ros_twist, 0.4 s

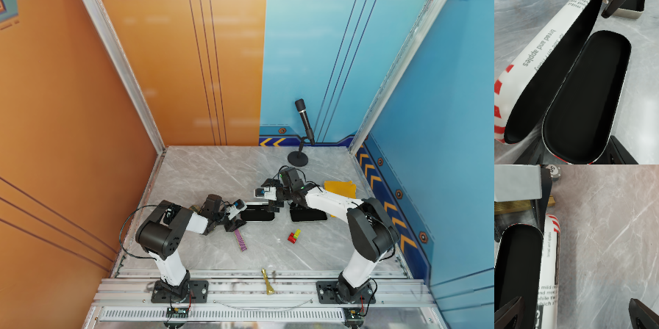R 352 -16 99, 31 65 -70, 91 0 41, 93. L 294 85 14, 32 -75 -57, -92 -40 0, 54. Camera -133 54 880, 65 1 -76, 0 -100 0

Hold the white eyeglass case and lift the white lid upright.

right_twist: {linear: {x: -0.012, y: 0.000, z: 0.046}, angular: {x: -0.03, y: -0.01, z: 0.02}}
right_gripper: {position: 0.093}
left_twist: {linear: {x: 0.000, y: 0.000, z: 0.000}, angular: {x: 0.02, y: 0.00, z: 0.00}}
left_gripper: {position: 0.069}
